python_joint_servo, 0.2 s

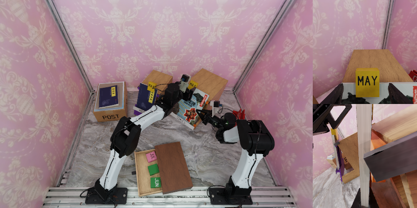R joints -3 114 40 75 -51 26, 437 -195 141, 67 74 -1, 67 -61 -42, 7. L joints -39 127 106 18 3 0, 515 -128 278, 74 -66 -7, -67 -75 0, 69. Camera -122 61 885, 63 0 -77, 0 -100 0
right.servo_j([-0.046, 1.989, 0.692, 1.309, -0.888, 0.451])
right.gripper.move(0.007)
left.servo_j([-0.680, 2.224, 1.845, 0.314, 0.045, 0.007])
left.gripper.move(0.069)

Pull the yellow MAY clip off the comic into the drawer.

right.servo_j([-0.043, 1.990, 0.691, 1.293, -0.886, 0.437])
right.gripper.move(0.000)
left.servo_j([-0.685, 2.302, 1.956, 0.252, 0.041, 0.008])
left.gripper.move(0.070)
